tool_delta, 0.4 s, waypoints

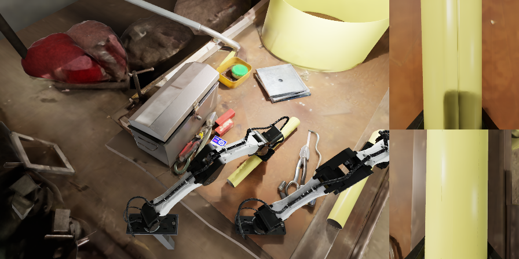R 730 887 445, 31 89 34, 75 0 -67, 54. L 309 979 520, 32 90 29, 67 0 -74, 50. Camera 997, -2 83 56, 100 3 0

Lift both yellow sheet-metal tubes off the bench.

R502500499501501500459 L501501498499499500491
